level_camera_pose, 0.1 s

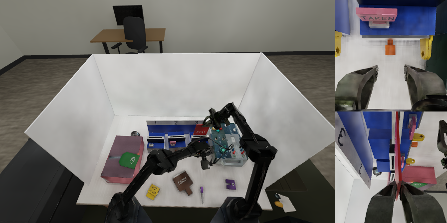R 217 751 588, -64 77 0, 3 3 -100, 3. L 202 926 470, 7 96 26, 100 -8 3, 44. Camera 1010, -2 72 69, 100 3 0
R554688397436577500503503400003 L551732368507596526600492503044

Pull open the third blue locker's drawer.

R555691396436577497503499400000 L551737372508596526600491504044
